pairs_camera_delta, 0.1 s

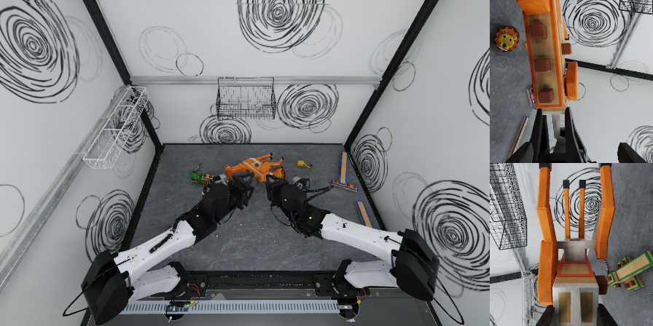R 94 67 785, -37 -53 76, 6 80 59, 30. L 22 71 735, 63 -46 63, 3 -79 -61, 64. Camera 886, 1 -64 -77

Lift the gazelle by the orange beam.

R: position x=+4 y=-7 z=-3 rotation rx=+0.9 ry=-0.3 rz=+2.8 grip=-12 | L: position x=-3 y=+2 z=+20 rotation rx=+0.3 ry=-9.5 rz=-11.5 grip=+1
